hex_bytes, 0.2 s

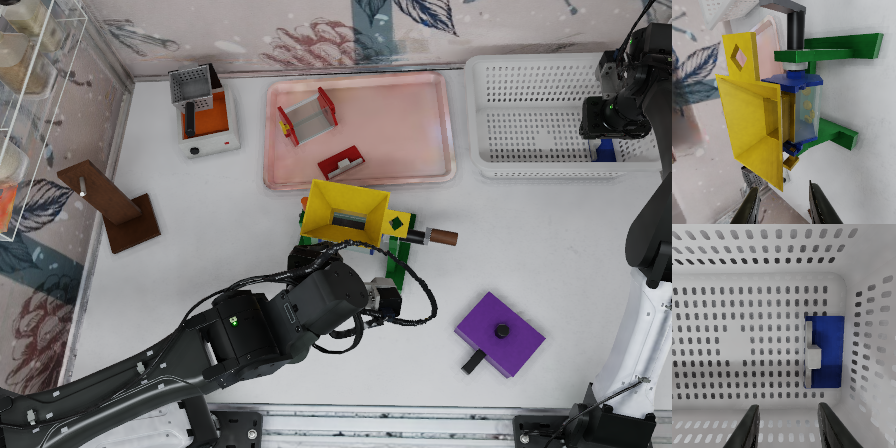R 414 814 530, 1 95 30, 100 1 -3, 41. L -69 674 240, 18 66 73, -15 75 -64, 33. Camera 905, -8 91 40, 100 8 0

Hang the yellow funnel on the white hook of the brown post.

80080080080080080093881380483B8047F882BA7F
